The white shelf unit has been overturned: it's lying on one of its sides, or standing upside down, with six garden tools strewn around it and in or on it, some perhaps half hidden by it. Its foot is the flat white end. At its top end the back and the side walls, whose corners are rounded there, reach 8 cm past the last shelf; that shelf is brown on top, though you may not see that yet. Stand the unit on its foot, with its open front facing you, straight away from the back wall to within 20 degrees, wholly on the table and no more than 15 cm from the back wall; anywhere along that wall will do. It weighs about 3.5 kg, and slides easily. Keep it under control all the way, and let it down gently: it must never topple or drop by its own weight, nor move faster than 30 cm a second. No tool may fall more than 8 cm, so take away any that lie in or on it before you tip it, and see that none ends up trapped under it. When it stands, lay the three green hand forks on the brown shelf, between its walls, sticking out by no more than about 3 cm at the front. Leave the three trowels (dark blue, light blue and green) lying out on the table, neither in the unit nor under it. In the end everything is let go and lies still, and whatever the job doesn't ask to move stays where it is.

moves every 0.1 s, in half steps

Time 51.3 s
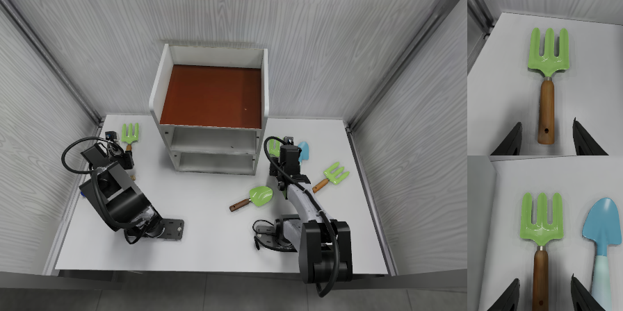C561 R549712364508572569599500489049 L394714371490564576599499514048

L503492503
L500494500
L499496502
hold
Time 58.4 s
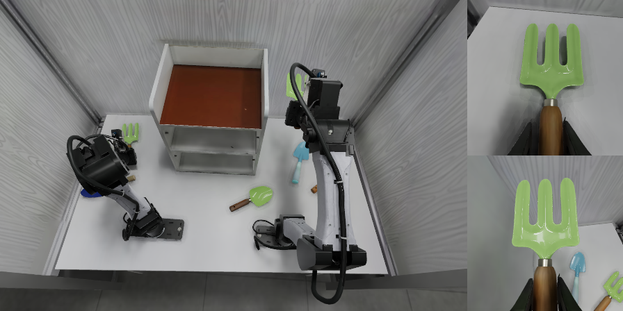C561 R547637368500562579599511491021 L392726382489562577599500513025

R471434509 L501502498498500499472
R481458507 L501502498498500499479
R474460509500502503490 L501500498500500500479
R463462510497500503490 L501500498500500500479
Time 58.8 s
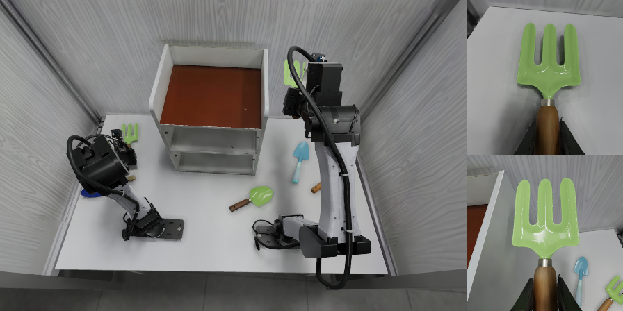C561 R543626368498560580599512493021 L392726382489562577599500513022

R453446515500500503490
R471466512
R461478514497502500490 L501486498
R446486514493500499490 L501470498
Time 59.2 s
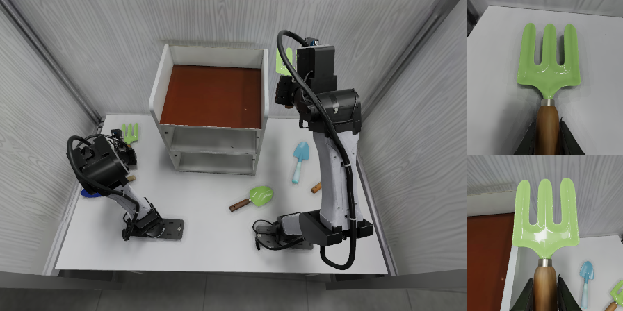C561 R535617370496559581599512496021 L392726382490564576599499514022

R427480522 L500454500
R424496525493502499490 L495444506505500504490
R422512523491504498490 L489434517509500508490
R422522520490504497490 L486430520513502509490
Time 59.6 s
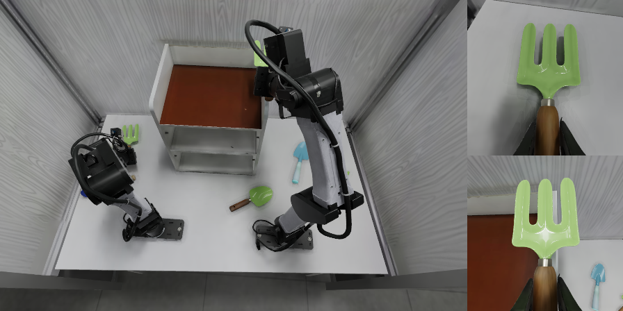C561 R521615372492561579599511501021 L394722380492567574599497514022

R452520517493506496490 L487444518512502508490
R452528517493508496490 L489458517510502506490
R446538514491508492490 L490466515510502506490
R426546516489506491490 L491468513510502506490
